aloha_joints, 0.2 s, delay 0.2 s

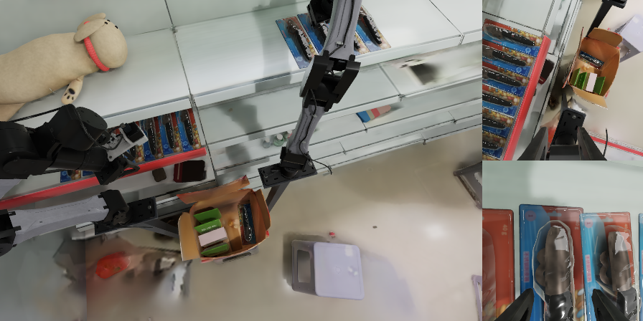R joints -28 103 129 -88 -1 -30, 344 -479 333, 42 -20 -89, -1 -98 21, 59. L joints -69 49 75 -90 1 1, 55 162 271, 15 -40 -90, -94 -34 0, 30. Camera -233 -52 816, 37 -10 -92, -27 -96 0
[-1.201, 0.855, 1.314, -1.574, 0.020, 0.026, 0.33, -0.488, 1.790, 2.250, -1.538, -0.015, -0.525, 0.64]

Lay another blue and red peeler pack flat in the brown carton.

[-1.201, 0.855, 1.314, -1.574, 0.020, 0.026, 0.33, -0.481, 1.796, 2.238, -1.558, 0.016, -0.521, 0.52]
